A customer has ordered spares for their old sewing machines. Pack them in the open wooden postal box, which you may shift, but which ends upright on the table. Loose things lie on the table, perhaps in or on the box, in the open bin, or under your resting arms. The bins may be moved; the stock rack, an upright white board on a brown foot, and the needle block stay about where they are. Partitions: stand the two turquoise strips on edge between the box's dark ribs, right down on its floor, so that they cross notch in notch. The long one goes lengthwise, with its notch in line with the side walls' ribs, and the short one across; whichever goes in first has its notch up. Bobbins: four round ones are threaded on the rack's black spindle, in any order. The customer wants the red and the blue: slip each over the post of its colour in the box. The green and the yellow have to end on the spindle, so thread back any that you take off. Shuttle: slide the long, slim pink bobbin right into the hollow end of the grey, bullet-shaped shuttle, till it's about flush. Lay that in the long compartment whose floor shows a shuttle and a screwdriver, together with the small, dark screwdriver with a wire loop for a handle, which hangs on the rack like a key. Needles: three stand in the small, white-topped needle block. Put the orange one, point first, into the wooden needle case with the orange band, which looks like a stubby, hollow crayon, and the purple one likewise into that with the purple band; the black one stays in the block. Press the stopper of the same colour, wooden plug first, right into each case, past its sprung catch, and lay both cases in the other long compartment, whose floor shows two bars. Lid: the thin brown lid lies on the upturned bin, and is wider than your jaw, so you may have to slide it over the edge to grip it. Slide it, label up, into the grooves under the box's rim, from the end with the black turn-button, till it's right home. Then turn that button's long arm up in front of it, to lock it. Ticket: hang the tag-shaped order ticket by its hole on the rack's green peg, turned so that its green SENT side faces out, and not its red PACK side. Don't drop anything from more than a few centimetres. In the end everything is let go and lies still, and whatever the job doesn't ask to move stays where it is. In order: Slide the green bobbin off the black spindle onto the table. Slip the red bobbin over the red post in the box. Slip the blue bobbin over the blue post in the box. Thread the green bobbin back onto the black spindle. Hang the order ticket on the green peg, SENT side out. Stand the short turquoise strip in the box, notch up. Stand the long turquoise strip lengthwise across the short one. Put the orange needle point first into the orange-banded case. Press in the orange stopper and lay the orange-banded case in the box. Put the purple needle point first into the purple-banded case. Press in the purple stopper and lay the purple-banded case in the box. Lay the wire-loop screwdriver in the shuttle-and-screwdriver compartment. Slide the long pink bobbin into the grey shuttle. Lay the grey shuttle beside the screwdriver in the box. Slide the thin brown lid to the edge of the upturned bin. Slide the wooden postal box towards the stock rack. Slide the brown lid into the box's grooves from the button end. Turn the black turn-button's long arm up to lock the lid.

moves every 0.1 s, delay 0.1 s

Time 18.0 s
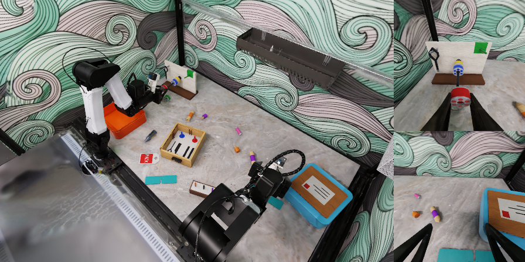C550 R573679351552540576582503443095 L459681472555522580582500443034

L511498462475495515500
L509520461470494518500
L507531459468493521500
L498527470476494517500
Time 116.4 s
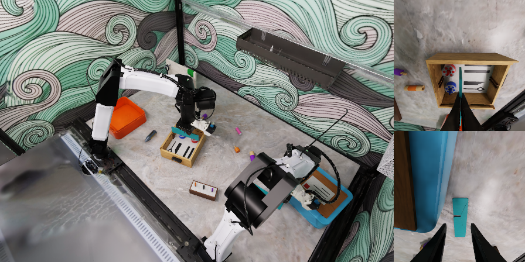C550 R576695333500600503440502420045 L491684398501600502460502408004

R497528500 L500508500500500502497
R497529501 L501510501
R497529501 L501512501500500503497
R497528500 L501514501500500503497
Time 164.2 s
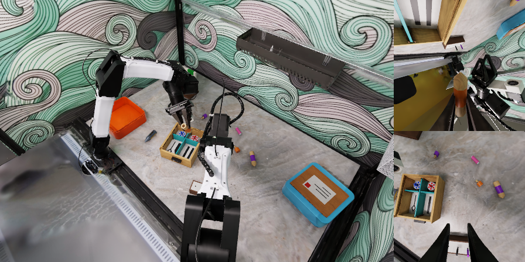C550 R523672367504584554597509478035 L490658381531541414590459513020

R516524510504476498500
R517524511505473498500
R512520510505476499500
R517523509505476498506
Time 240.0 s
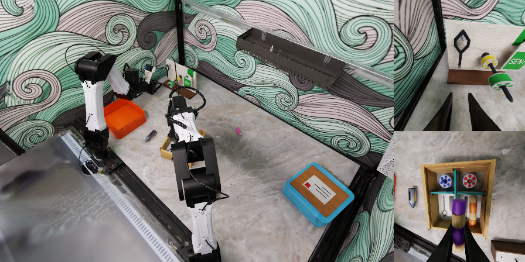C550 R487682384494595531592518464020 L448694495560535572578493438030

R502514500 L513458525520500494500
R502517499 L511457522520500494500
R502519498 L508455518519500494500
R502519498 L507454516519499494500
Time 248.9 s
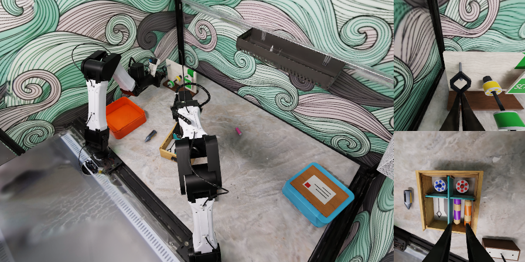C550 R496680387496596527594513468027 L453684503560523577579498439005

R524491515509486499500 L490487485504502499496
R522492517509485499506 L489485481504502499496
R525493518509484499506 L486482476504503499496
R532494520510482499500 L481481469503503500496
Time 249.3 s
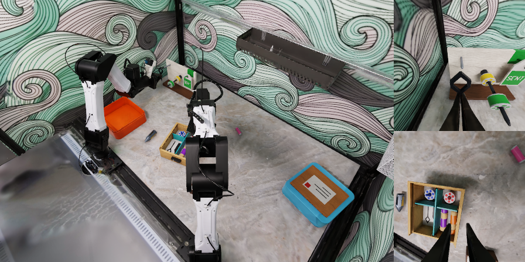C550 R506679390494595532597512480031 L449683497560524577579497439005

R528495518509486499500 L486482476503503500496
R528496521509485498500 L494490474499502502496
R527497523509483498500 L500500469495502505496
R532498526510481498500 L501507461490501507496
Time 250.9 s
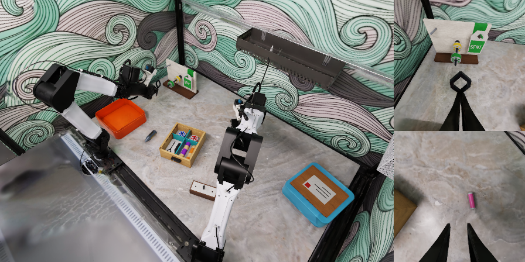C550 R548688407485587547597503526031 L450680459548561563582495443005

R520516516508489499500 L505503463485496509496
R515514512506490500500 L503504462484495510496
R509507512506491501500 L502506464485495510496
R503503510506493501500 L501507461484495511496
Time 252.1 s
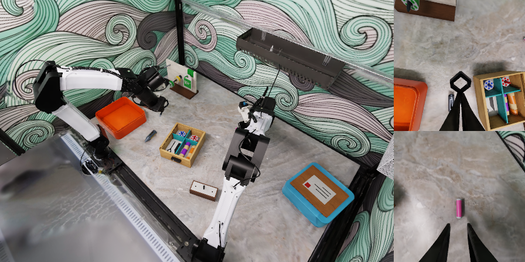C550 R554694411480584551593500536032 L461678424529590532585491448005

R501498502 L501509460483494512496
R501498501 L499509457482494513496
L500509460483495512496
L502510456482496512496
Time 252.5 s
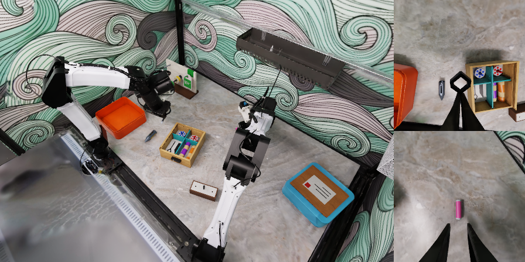C550 R555694412479583552593500537032 L465677410520596519587491452005

L502511455481495513496
L501511458482495513496
L502515458482495513496
L499519460483495513496
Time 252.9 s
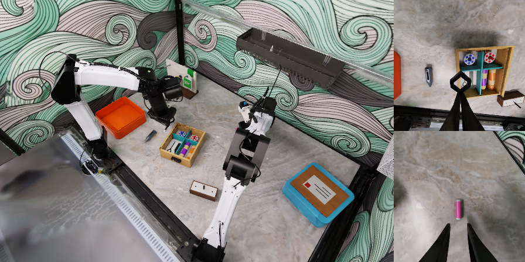C550 R555694412479583552593500537032 L469678399513599505589490455005

L497518467486496512496
L496517474488497511496
L496516479490497509496
L495517484493498508496
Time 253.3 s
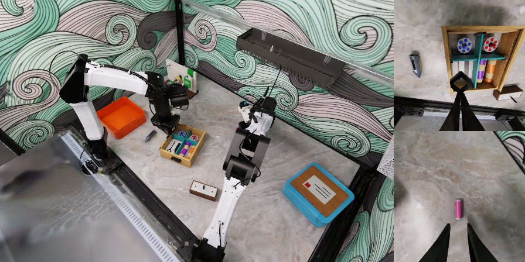C550 R555694412479583552593500537032 L471681391507600495591492459005

L494519487494499507496
L493520491496499506496
L492523494496499506496
L490522494497500507496
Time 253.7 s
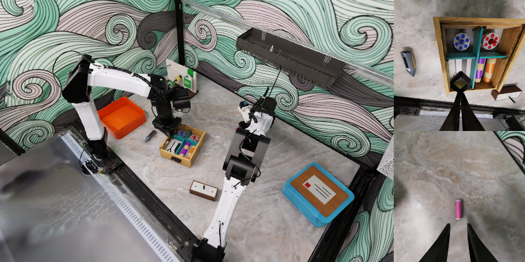C550 R555694412479583552593500537032 L472683389507599493591491460005

L490522495497500507496
L490521495497500507496
L489522495497500507496
L489523495497500507496
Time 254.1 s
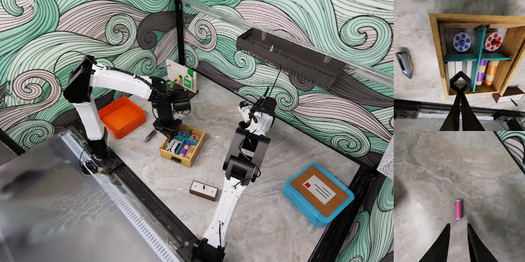C550 R555694412479583552593500537032 L472686389507599492591491460005

L489523495497500507496
L489520495497500507496
L489517495497500507496
L489515495497500507496
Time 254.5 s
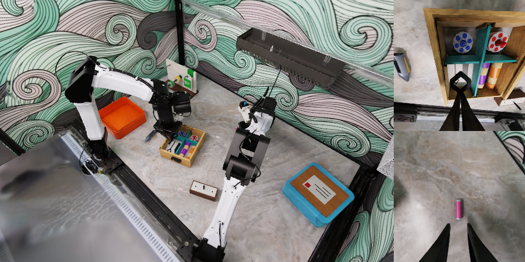C550 R555694412479583552593500537032 L472688389507599492591491460005

L488514495497500507496
L489512495498500506496
L492507496499500504496
L496502498
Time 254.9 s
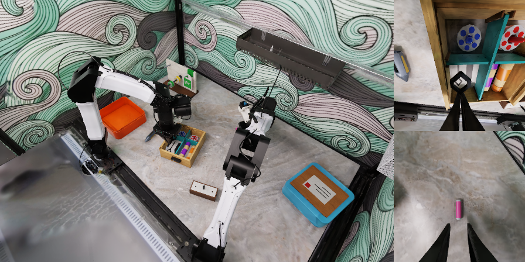C550 R555694412479583552593500537032 L470692388502600490591494460005

L498500499
L498500499
L498500499
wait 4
R498507502 L500502500
R496514505 L500504500499500501496
R496520506 L500506500499500502496
R496526506 L500507500
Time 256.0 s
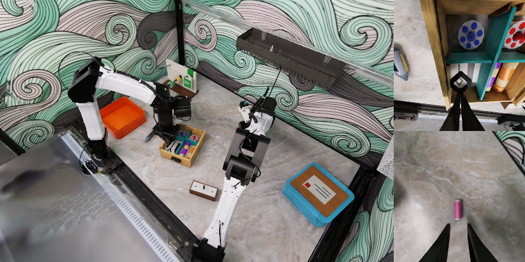C550 R555695413480583552593499537032 L469693388500599490592496460005

R496527505 L501509500499500503496
R495524506 L501511500499500503496
R495516506 L502509501
R494512506 L502508500499500502496
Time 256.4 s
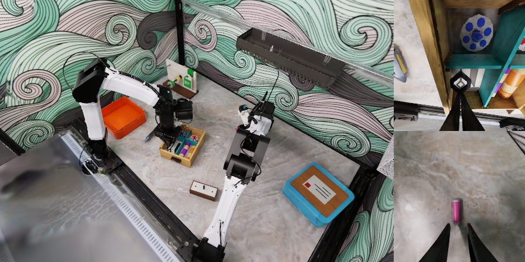C550 R555701413480583551593500537032 L469696388496599489592500460005

R494511505 L503506500
R494513504 L503507500499500501496
R494513503 L503505500
R495512502 L503506500499500501496
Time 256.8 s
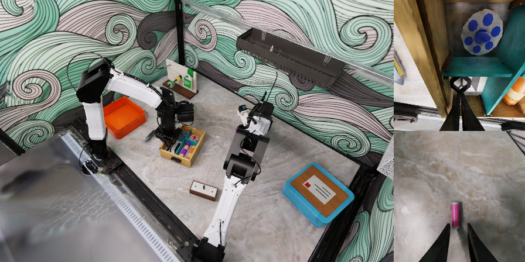C550 R555702414480583552593499537032 L469698388494599489592501460005

R495510501 L503506500499500501496
R495507502 L503507500499500502496
R495507502 L503504500
R495507502 L503501500
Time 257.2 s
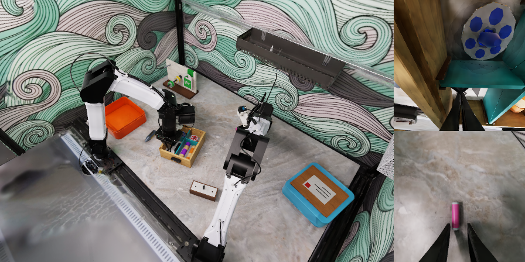C550 R555703414480583552593499537032 L469701387492599488592503460005

R495506501 L503499501
R497505500 L503498501
R499502500 L503498501
L502498501
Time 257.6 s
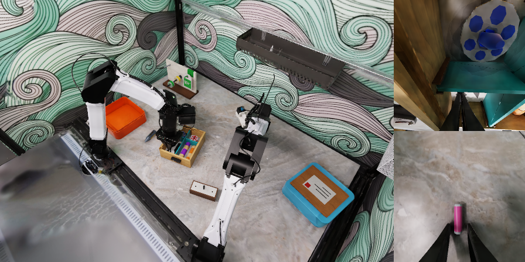C550 R554705415480583552593500537032 L469701387491599488592503460005

L502498501
L502498500
L502498500
hold
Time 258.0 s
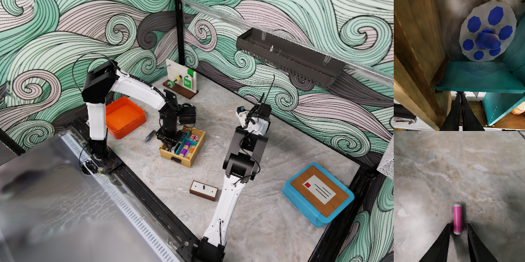C550 R554705415480583552593500537032 L469701387491599488592503460005

hold
hold
hold
R500500500500500500475 L500500500500500499514
R500500500500500500475 L500500500500500499507
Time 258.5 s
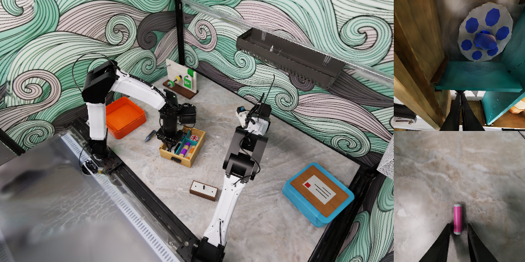C550 R554705415480583552593500537025 L469700387491599488592503460006

R500500499500500500488
R500500499500500500495
R501500499500500500495
R500501499500500500495
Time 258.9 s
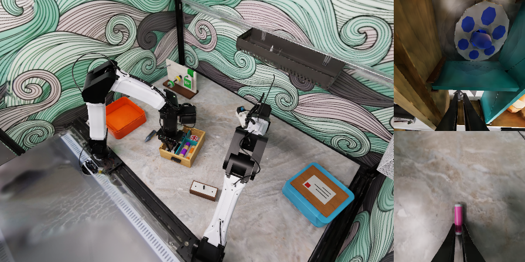C550 R554705415480583552593500537013 L470700387492599487592502460012

hold
L496490500500500502500
L492480499500500503500
L492465501
L494453503
L490450510503501498512
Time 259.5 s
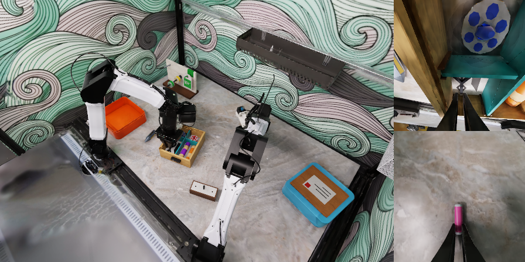C550 R554705415480583552593500537013 L468694387490599487592504460012

R500501498 L482453517505503497512
R500501498 L478466518505503498507
L474474524507504497513
L471482527509506496513
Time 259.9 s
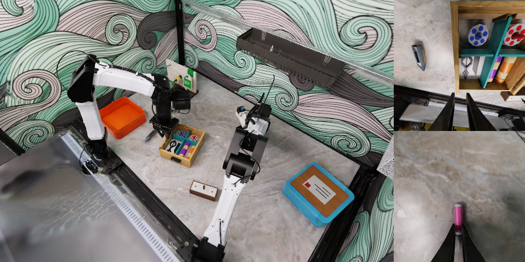C550 R554705415480583553593500537013 L465683390495599490591501459026

L467486530510507496507
L468498532510508495500
L473510533511509493500
L479517529510508494500
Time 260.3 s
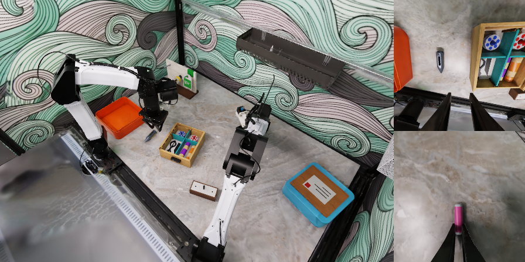C550 R554705415480583553593500537013 L452681399499600497590500456035

L489520525509508494507
L498518521508507493507
L500518519507506494500
L501515517507504495500
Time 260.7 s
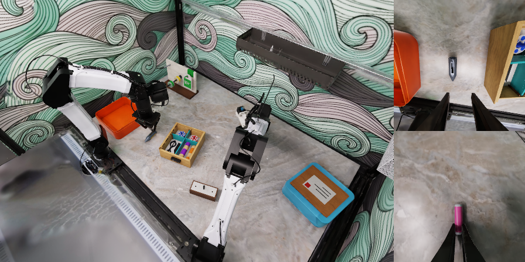C550 R554705415480583553593500537013 L446688404500600501587500451041

L503511516507504495500
L504507513506503495500
L503505512505502496500
L502504511505501496500
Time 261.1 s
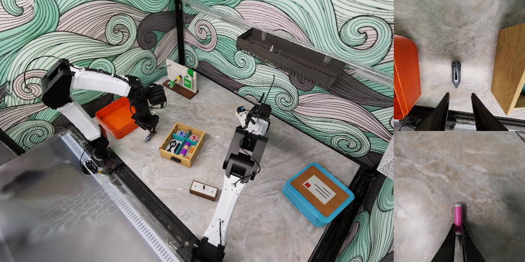C550 R554705415480583553593500537013 L445692405502600503586500449041

L501504510505501497500
L500505509504501497500
L500504509504501498500
L500504509504501498500
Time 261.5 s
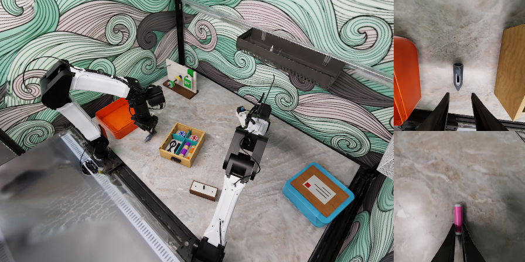C550 R554705415480583553593500537013 L444694406503600504586500448041

L502501508504501498500
L503500508504501498500
L504498508504501497500
L503498508504501497500
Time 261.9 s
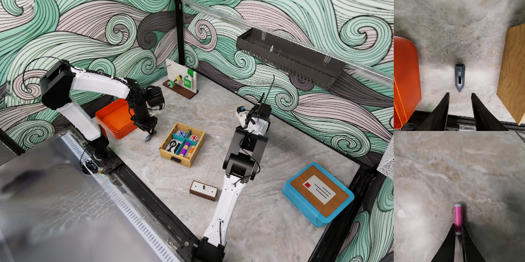C550 R554705415480583553593500537013 L443695407503600504585500448041

L503498507503500498500
L503498507503500498500
L503499506503500498500
L503499504
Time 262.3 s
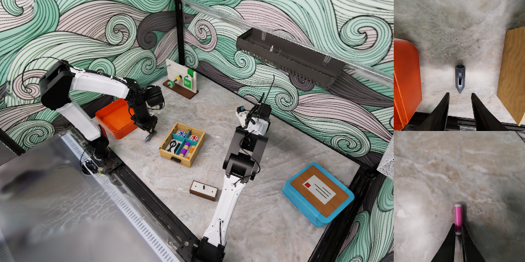C550 R554705415480583553593500537013 L444695407504600505585500448041

L502499503
L500500501
hold
hold
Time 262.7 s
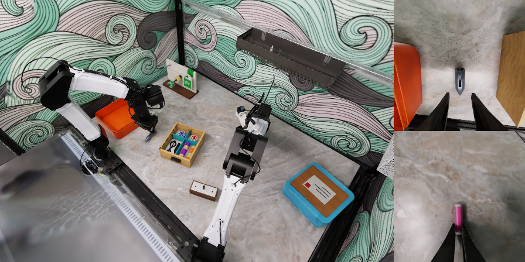C550 R554705415480583553593500537013 L444695409505600507585500447041

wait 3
R500490499 L501507500
R499481499 L502513501
R499480499 L502513501
R500474502 L502515501
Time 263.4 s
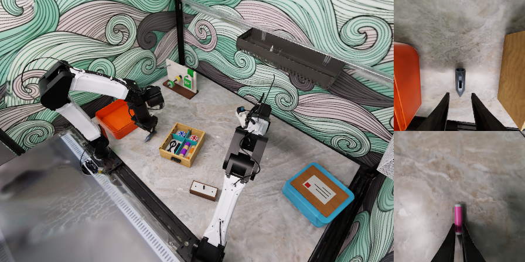C550 R553705414479584550593501536013 L444697408505600507585499447041

R502469505 L502516501
R503466507504500498490 L502516501
R504467510506500498490 L502515501
R505468513508500497490 L502513502
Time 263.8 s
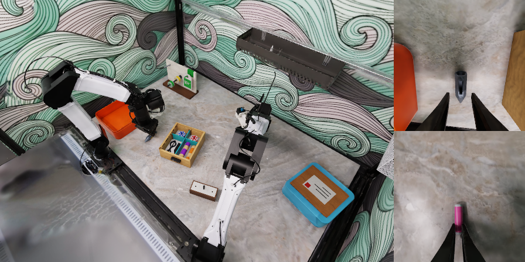C550 R552704411478586545593505536013 L444701408505600507585500447041

R505468515509500497490 L502512501
R505468516509499497490 L501510501
R506468516509499497490 L501510500
R506468516510499497490 L501511500
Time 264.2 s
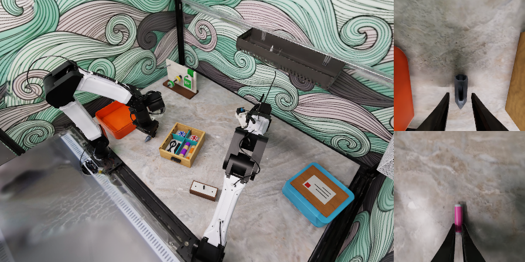C550 R552704410477587544593506536013 L444703409506600508585499448041

R506471517511499497490 L500511500
R504475515510499497490 L500509500
R503479514509499497490 L501506500
R502485511507499498490 L501504500
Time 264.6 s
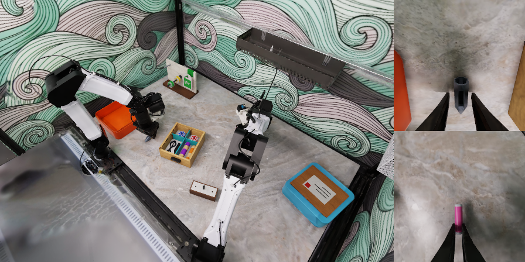C550 R553698413479585549593502536013 L444705409506599508585499448041

R501493507504499500490 L500504499
R500498504 L499504499
R498501501 L499504499
R498505499 L499503499
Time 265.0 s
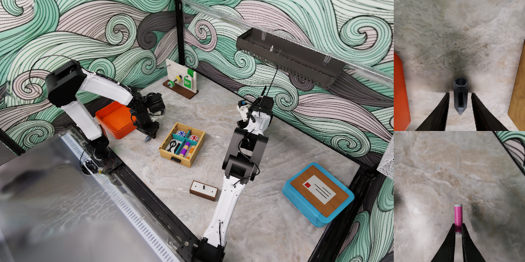C550 R554695415480583553593499537013 L444706409506600508585499448041

R498507498
R499507497
R499507498
R499507497
R499507498
R499507497
R499507498
R499507498 L501500500499500500470
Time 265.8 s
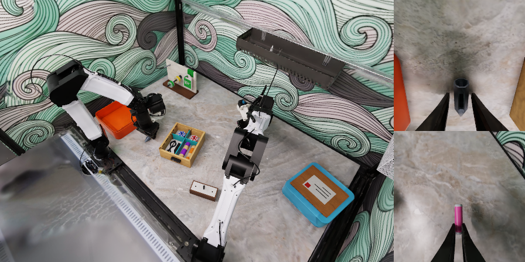C550 R554695415480582553593499537013 L444706409505600507585500448041

R499506498 L501500500499500501470
R499506498 L501500500500500500484
R499506498 L501499500500500500491
R500506498 L501499500500500500491
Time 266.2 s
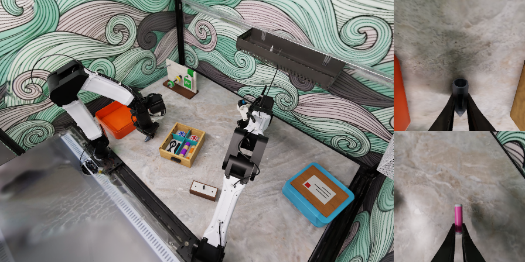C550 R554695415479583553593500537013 L444706409505600507585500447022

R500505498 L501499500500500500491
R500503499
hold
hold
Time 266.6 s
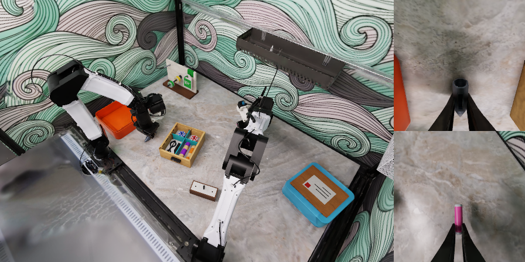C550 R553696415479583552593501537013 L444706409504600507585500447022

hold
R501495491498499498490 L498490499499500501490
R502490483497497497490 L496481498
R503471469496493493490 L502469493498503498490
R504450458496490490490 L509460488498506494490
R508433459499490487490 L514462483497510490490
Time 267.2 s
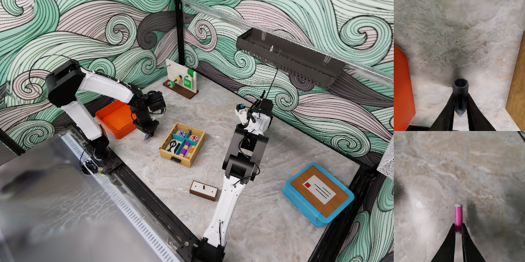C550 R552698410477586546591503541013 L444701409504600506585500447022

R509427464501490486490 L515469479495512489490
R507438465500490487490 L514476477494513489490
R503461471498492491490 L511482481495510491490
R504465471497492491490 L515480482496510490490
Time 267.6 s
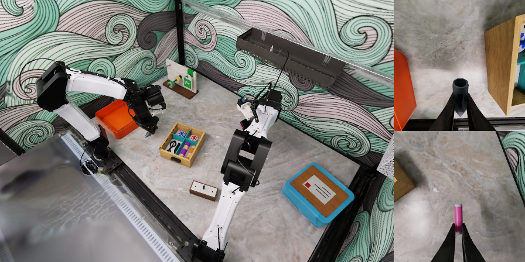C550 R554679400481588544585493551013 L449693404514599502578490438022

R505459470498492490490 L517477482496511488490
R506448468500492489490 L520473481496513486490
R506447474502493489490 L517477484496510488490
R507445474502493489490 L518476483496511488490
